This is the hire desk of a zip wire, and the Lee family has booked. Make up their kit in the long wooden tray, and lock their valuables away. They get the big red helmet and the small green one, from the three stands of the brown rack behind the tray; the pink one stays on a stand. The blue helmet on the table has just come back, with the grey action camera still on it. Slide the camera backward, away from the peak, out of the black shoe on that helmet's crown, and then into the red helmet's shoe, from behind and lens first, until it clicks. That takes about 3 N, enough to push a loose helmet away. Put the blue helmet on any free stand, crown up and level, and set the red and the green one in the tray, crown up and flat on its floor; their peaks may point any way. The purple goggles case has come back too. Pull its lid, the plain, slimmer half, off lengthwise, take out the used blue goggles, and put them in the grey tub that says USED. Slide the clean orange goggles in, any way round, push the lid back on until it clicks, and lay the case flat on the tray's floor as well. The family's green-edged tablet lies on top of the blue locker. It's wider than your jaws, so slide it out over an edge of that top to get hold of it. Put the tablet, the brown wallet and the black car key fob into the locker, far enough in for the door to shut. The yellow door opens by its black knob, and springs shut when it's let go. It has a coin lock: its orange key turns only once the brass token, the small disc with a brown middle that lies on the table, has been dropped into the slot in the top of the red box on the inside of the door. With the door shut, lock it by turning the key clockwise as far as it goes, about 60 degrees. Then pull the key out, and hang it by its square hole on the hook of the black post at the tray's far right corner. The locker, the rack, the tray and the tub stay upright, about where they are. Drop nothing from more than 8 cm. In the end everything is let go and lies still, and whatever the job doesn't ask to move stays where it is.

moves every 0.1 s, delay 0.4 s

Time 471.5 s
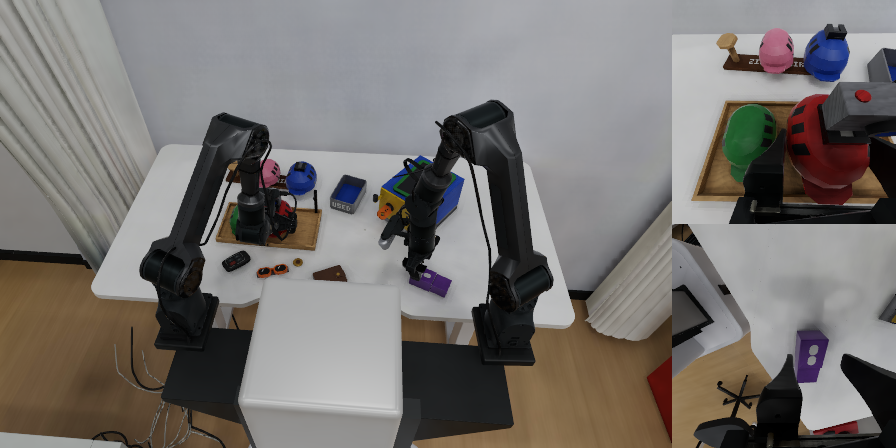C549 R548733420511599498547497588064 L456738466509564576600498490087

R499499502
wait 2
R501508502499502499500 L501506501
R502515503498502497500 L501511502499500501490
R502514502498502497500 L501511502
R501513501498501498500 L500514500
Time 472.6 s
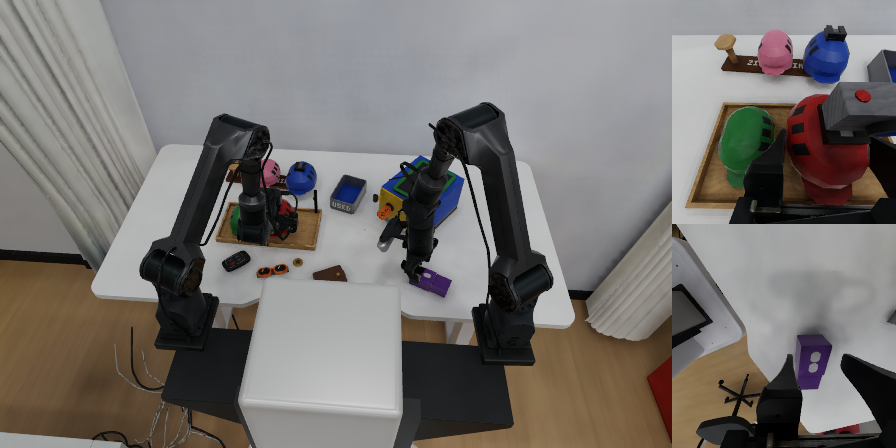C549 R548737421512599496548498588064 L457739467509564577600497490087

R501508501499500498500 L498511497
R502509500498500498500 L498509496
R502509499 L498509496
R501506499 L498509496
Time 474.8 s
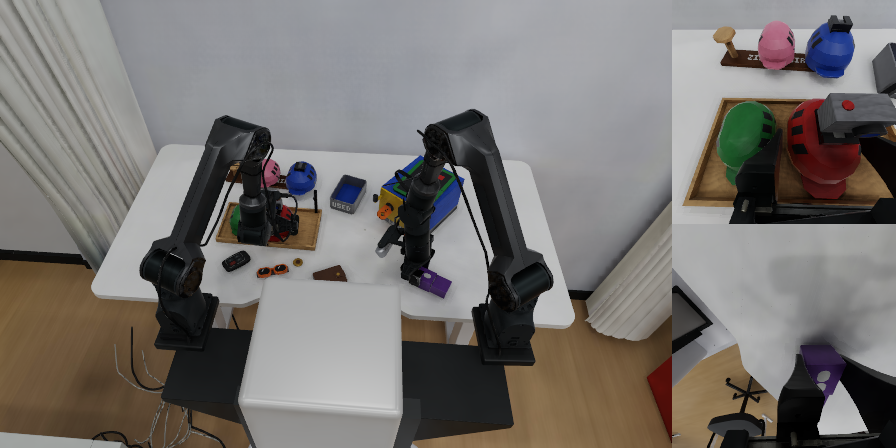C549 R549744421514599491555500584042 L456739467508564576600498491096

R498493501503519503490 L508461493503505497500
R499494501502517503490 L508466493502505498500
R499494501502518503490 L509464493503506498500
R498493501502519503490 L510462491503506498500
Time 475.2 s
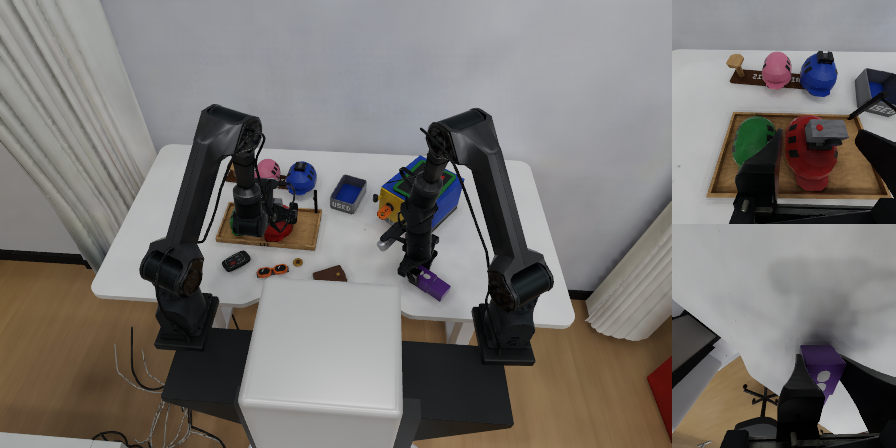C549 R549744421512599490569499573042 L457727467511561579599495490096

R498493501503517502490 L509466492503506498500
R498493502503518502490 L513466489504508498462
R498493502503519502490 L517465486504510498462
R498494502502517502490 L517469486503510499476
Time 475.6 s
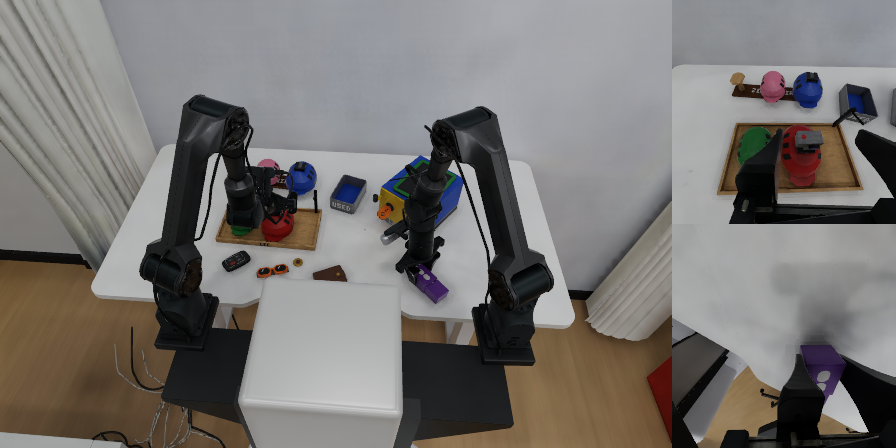C549 R549743421508599488581500559042 L458715466515557581599493486096

R498493502502518503490 L524476482502512500495
R498493502502520503490 L531482476500515501500
R499494502502517502490 L528488477499514501500
R498494502502518502490 L530496476498515503500
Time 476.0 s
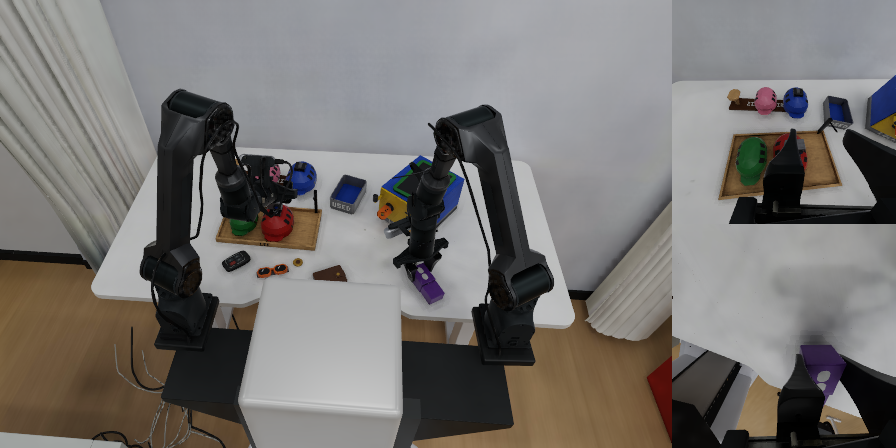C549 R549741421505599489591500542042 L462703464522551583597490480061

R498494503502520502490 L533503474497516504500
R499494503502517502490 L527505477497513504500
R499494503502518502490 L528508477497513504500
R498494503502519502490 L531512476496514505500
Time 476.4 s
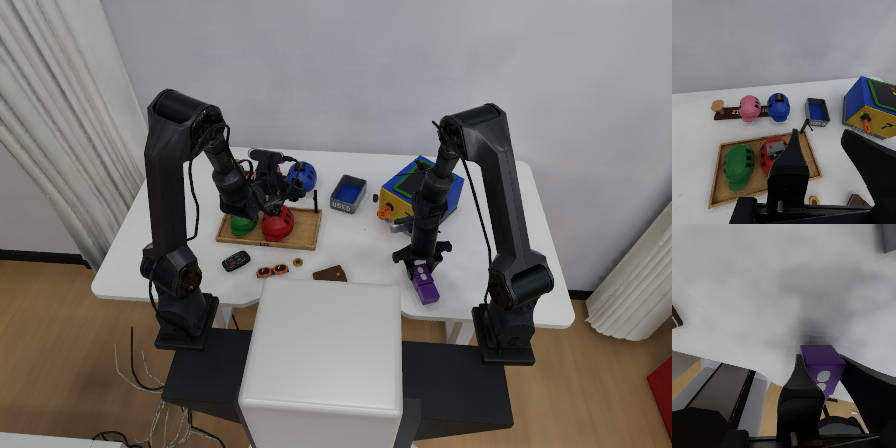C549 R549740421502599488597501524042 L470697459533550580594490467058

R498495503502517502490 L527511479497513504500
R498495504502518502490 L529516478496514505500
R498495504502519502490 L531519477496515505500
R498495504502517502490 L529518479496513505500
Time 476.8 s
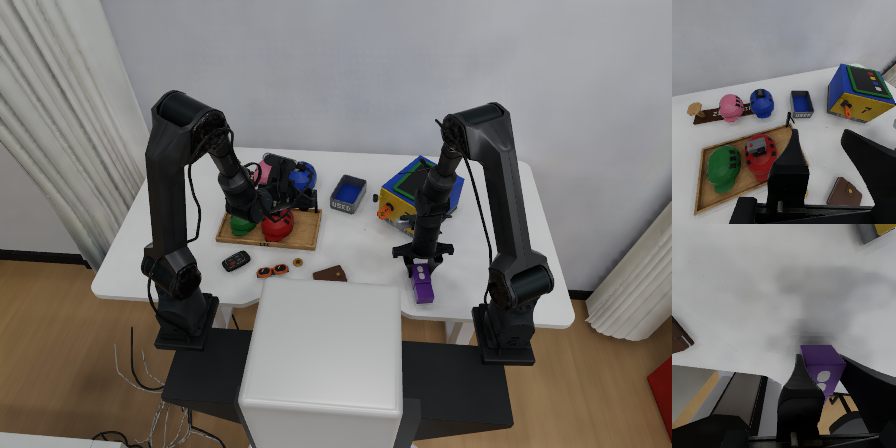C549 R548739421498599488600502506042 L479699452542553573589492455058

R499497504502518501490 L530518479497513505500
R499498504501519501490 L532519477497514506500
R499498504501518501490 L528518479497513505500
R499499503501518501490 L529519478497514506500
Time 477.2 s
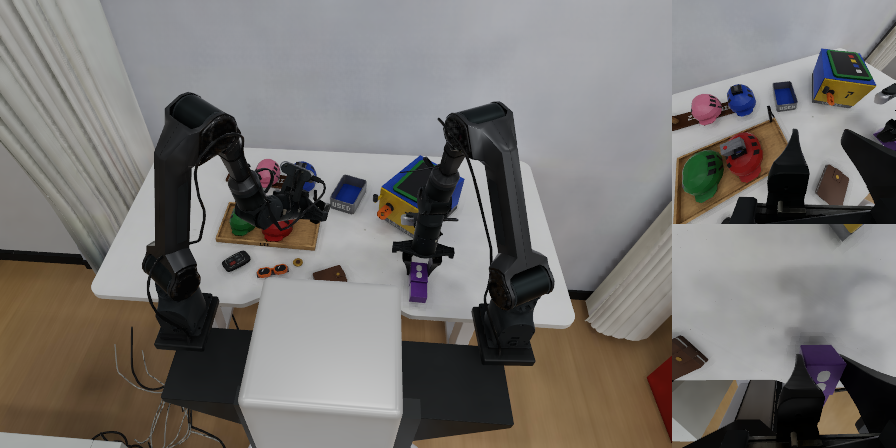C549 R548739421495599489599504487042 L488704446549558565582493444058

R500500503500519501490 L531520477497514506500
R500500503500517501490 L528518479498513505500
R501501502500518501490 L528519478498513505500
R501502501499520501490 L530520476498514505500
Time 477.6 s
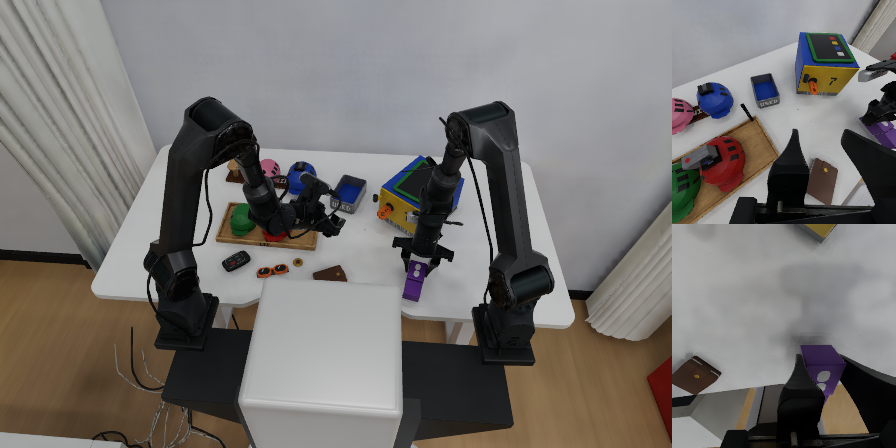C549 R547739422492599490595504469042 L497710440554562556575495434058

R501503501499518500490 L527517478499512504500
R502503500499518500490 L528518477499513504500
R502503500499519500490 L530520476499513504500
R502503501499517500490 L527518479499512504500
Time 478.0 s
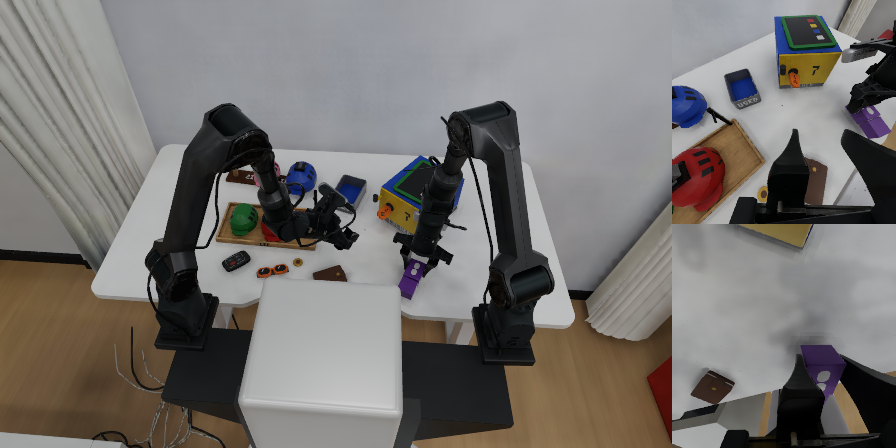C549 R547739423489599491587505452042 L506716434558566548566496425058

R503504500499519499490 L528519478500512504500
R503504499498519499490 L528519477500513504500
R503503500499518499490 L526518479500512504500
R503503500499516500490 L523517481500510504500
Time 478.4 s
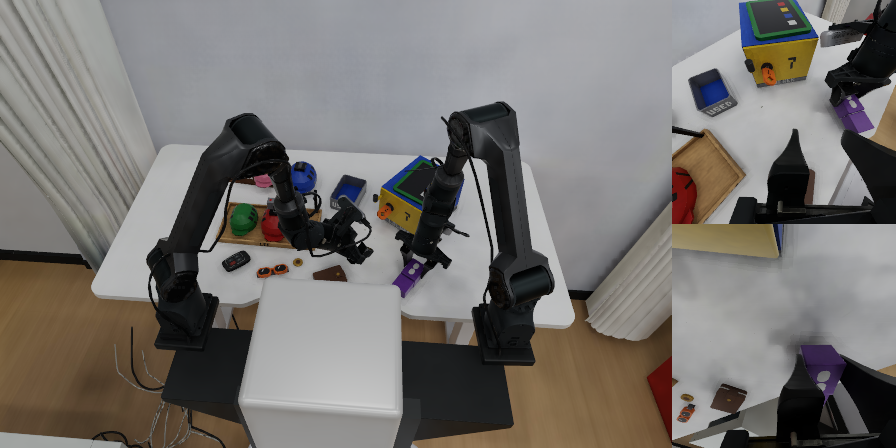C549 R547740423487599491578504438042 L514721428561568541558497418058

R502502500499514500490 L520516485501509503500
R503502499499512499490 L517515487501508503500
R503502498499510499490 L514513489500507502500
R503502499499508499490 L511511490500506502500
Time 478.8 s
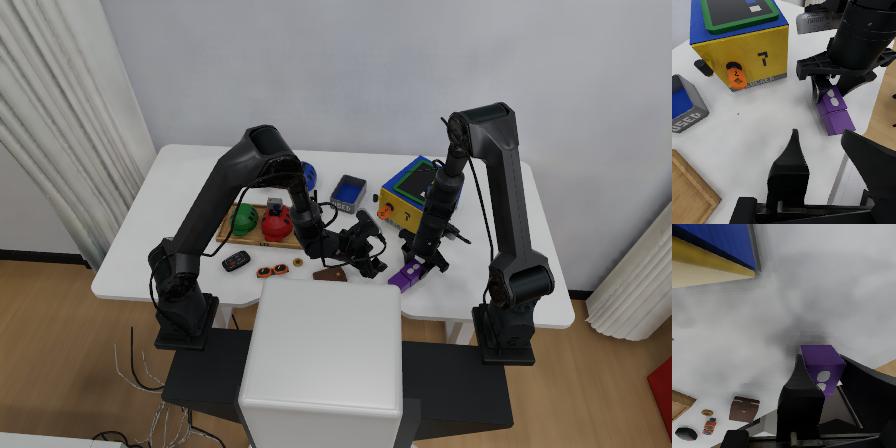C549 R547741423486599492563502422042 L524728421563570532547498412058

R503501499500507499490 L509508491500505502500
R502501499500506499490 L507506493500504502500
R502502500499512499490 L504503494500503502500
R503504499498519499490 L502502495
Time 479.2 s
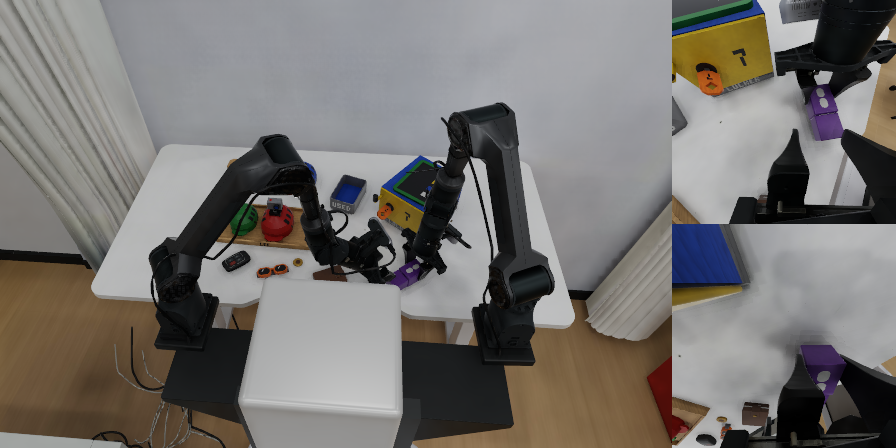C549 R547742423485599492553501416042 L529732418564571529541500409058

R503506500498516499490 L501501496
R502507501500509499490 L501501496
R502507501501504499490 L501501496
R501505503 L501500497
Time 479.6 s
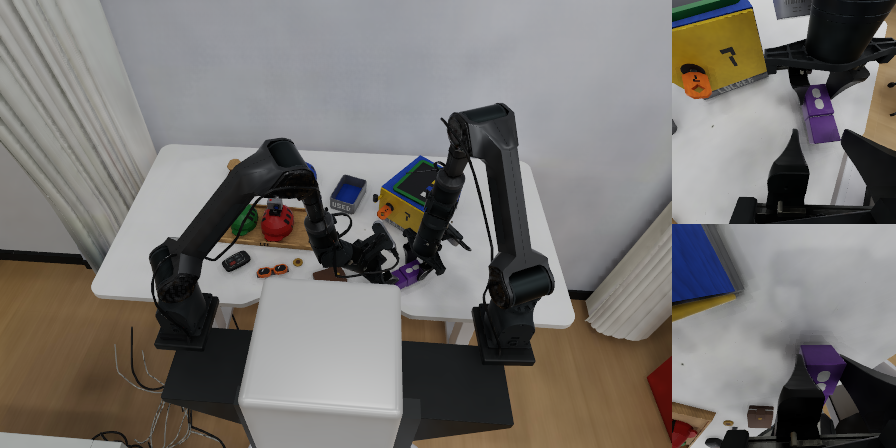C549 R548742423485599492546500411042 L530734417564572527539500408058

R502503503 L501500498
R502503501
R502503501
R502503501
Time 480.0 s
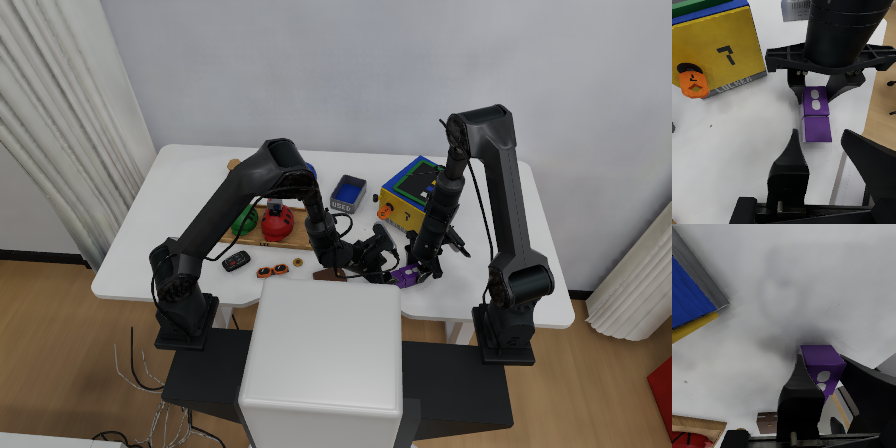C549 R548744423484598492536498407042 L530734417564572526538500408058

R502503501
R502503501
R502503501
R502503501
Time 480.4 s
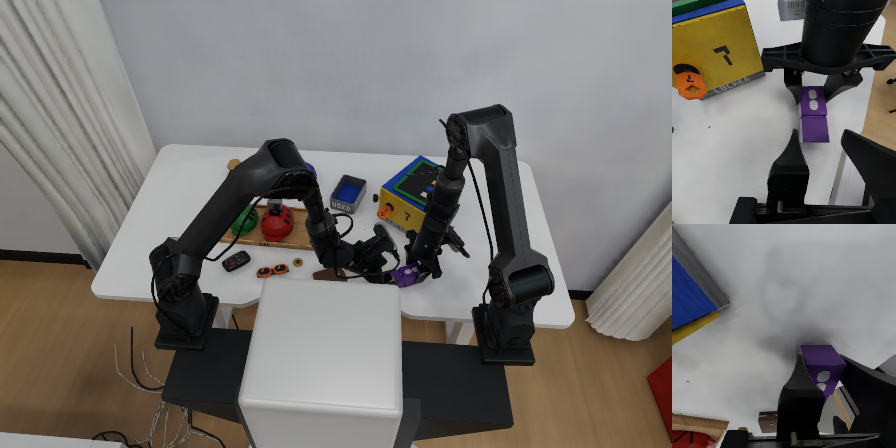C549 R547744423484598493535499406042 L531734416564573526538500407058

R502503501
R502503501
R502503501
R502503501
R502503501 L502506500
R502503501 L504512500
R502503501 L503512500
R502503501 L503513501499500501500
R502503501 L504511502
R502503500 L504511502
R502503501 L501510501
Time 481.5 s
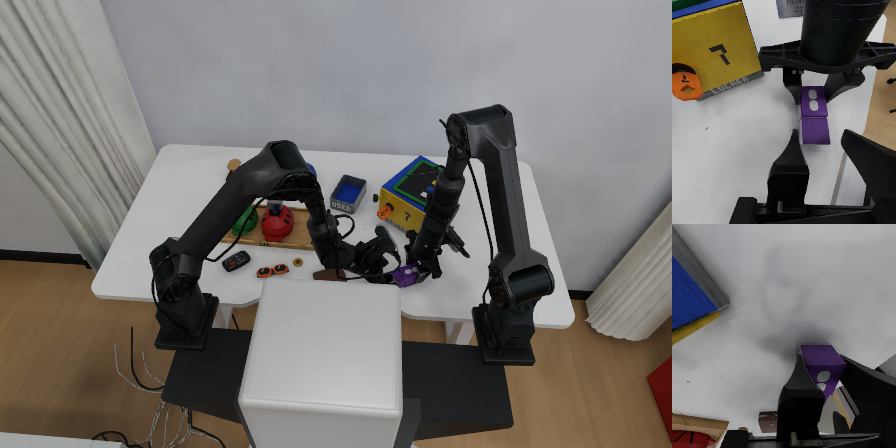C549 R547744423484598493535499406042 L531736416563573526537500407058

R502503501 L500510501
R503503500 L501509502
R503503500 L502509502
R502503501 L502509502
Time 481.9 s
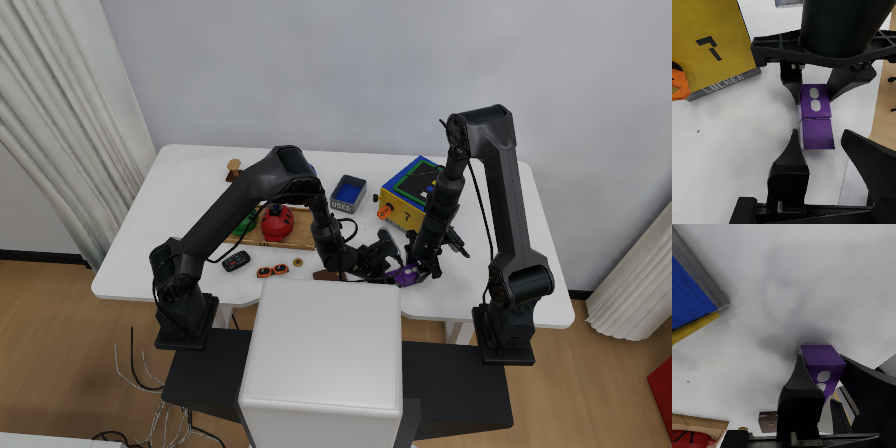C549 R547744423484598493535499406042 L533740416563573525536500407058

R502503500 L501507502
R503503500 L500504501
R503503500 L500502501500499500460
R502503500 L500501501500499499460
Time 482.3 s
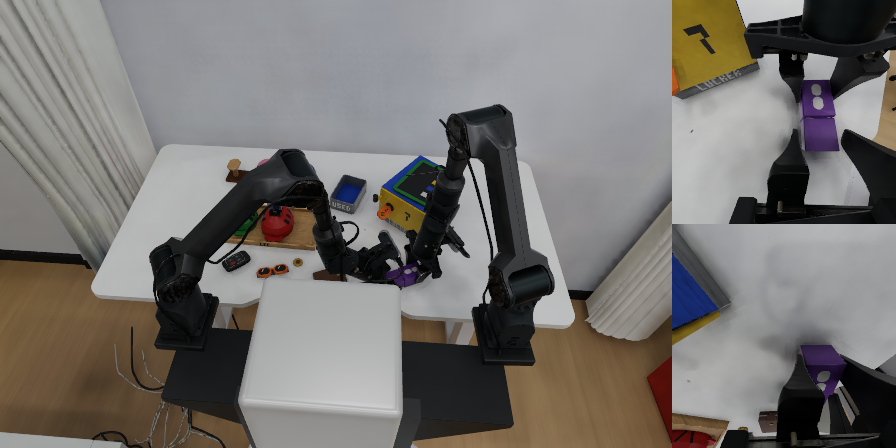C549 R547744423484598493535499406042 L533742417563574525536500407058

R502502500 L500501501499499499460
R502502500 L500501500499499499461
R502503500 L500501500500499500461
R502503500 L500501501500499500461
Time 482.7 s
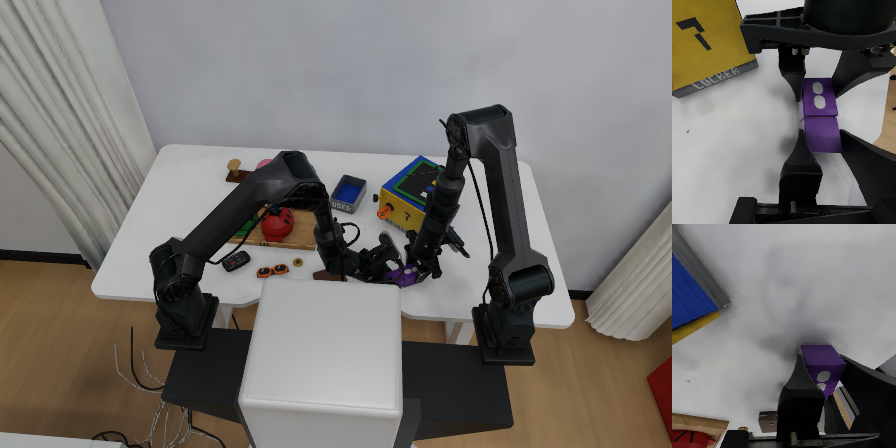C549 R547744423484598493535499406042 L533743417563574525536500407044

R502502500
R502502500
R502503500
R502503500
R502502500
R502502500
R502503500
R502503500
R502502500
R502502500
R502503500
R502503500
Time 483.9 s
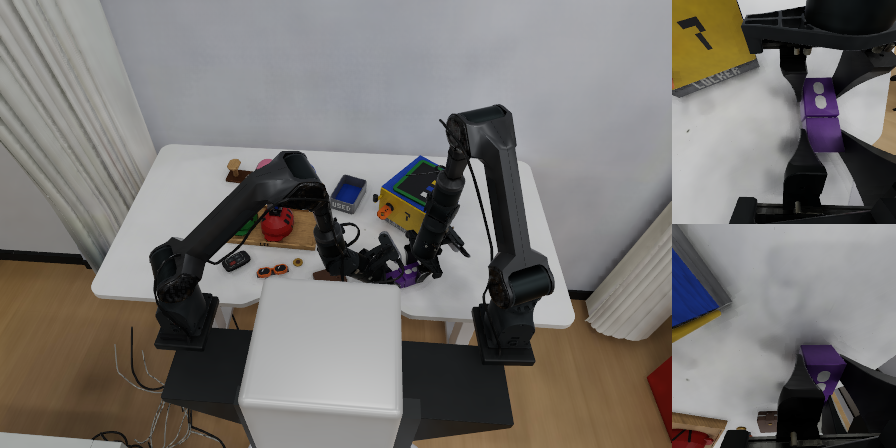C549 R547744423484598493537499407042 L533743417563574525537500407040

R502502500
R502502500 L493500498
R502503500 L485501495
R502503500 L480501493
R502502500 L477502492
R502502500 L478501492
R502502500 L483500495
R502503500 L485499496
R502503500 L485499496
R502502500 L484499496
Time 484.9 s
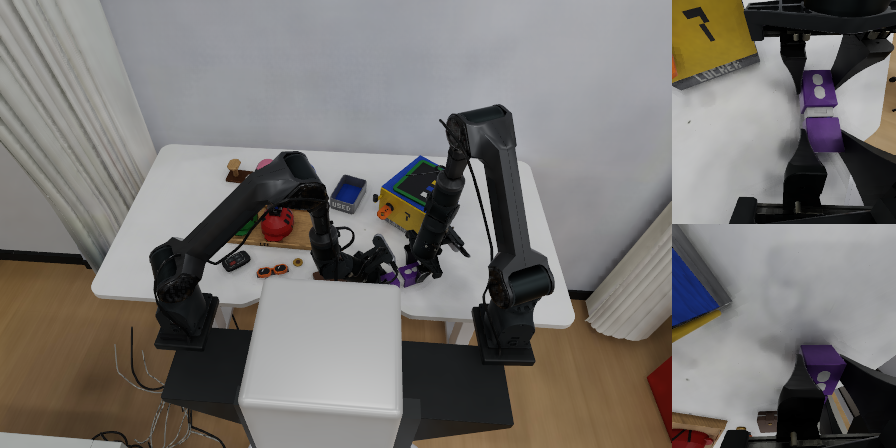C549 R547744423484598493537499407042 L531744415564573526537500407040

R502502500 L484498495
R502502500 L483498495
R502503500 L486498496
R502503500 L489498498
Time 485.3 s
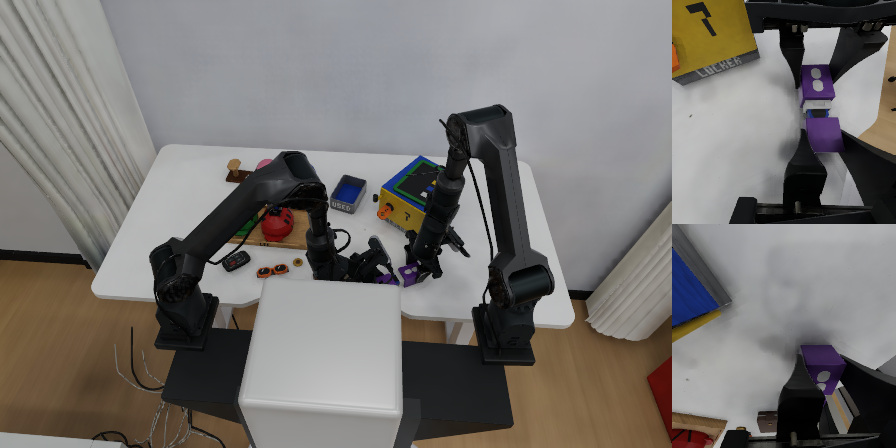C549 R547744423484598493537499407042 L528744414564572526537500407040

R502502500 L491498499
R502502500 L492498499
R502503500 L492498499
R502502500 L492498499
